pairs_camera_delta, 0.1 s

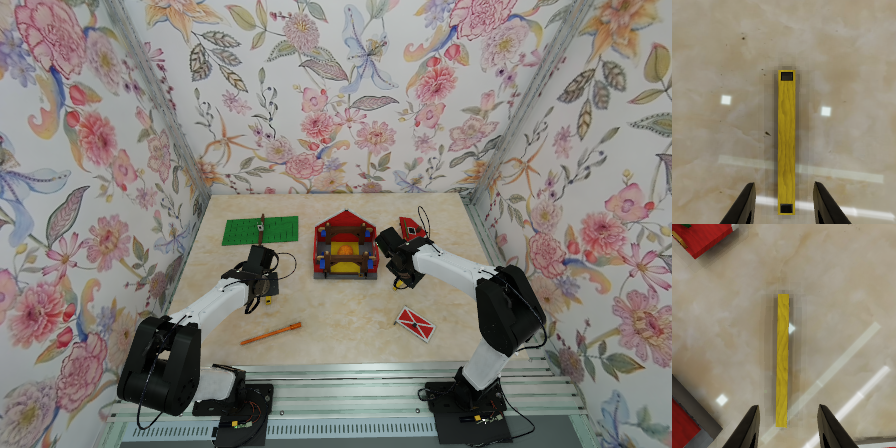R 230 159 908, 29 30 91, 70 58 -41, 37. L -225 195 893, -7 22 97, 99 -10 10, 35. Camera 872, 1 -65 -76

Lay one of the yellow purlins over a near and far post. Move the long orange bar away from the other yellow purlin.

R: position x=+7 y=+11 z=+9 rotation rx=-1.6 ry=+2.3 rz=-1.3 grip=+1 | L: position x=+0 y=+0 z=+0 rotation rx=+0.0 ry=-0.1 rz=+0.0 grip=+1
